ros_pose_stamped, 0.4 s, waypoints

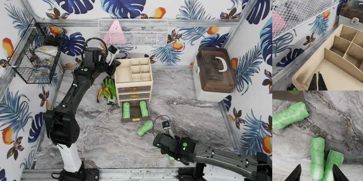R 159 -141 102, 50 6 -86, 19 -98 4, 53. L 530 113 295, 63 -64 -44, -73 -68 -4, 5. Camera -86 26 944, 56 -1 -83, -1 -100 1
right_pose: {position: {x: 0.1592, y: -0.1408, z: 0.1016}, orientation: {x: -0.960, y: -0.100, z: -0.260, w: 0.005}}
right_gripper: {position: 0.0525}
left_pose: {position: {x: 0.5300, y: 0.1131, z: 0.2951}, orientation: {x: 0.775, y: -0.346, z: 0.492, w: 0.195}}
left_gripper: {position: 0.0050}

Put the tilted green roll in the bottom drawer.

right_pose: {position: {x: 0.1541, y: -0.1381, z: 0.0160}, orientation: {x: -0.963, y: -0.096, z: -0.252, w: 0.012}}
right_gripper: {position: 0.0531}
left_pose: {position: {x: 0.5260, y: 0.1159, z: 0.2699}, orientation: {x: 0.799, y: -0.337, z: 0.456, w: 0.200}}
left_gripper: {position: 0.0054}
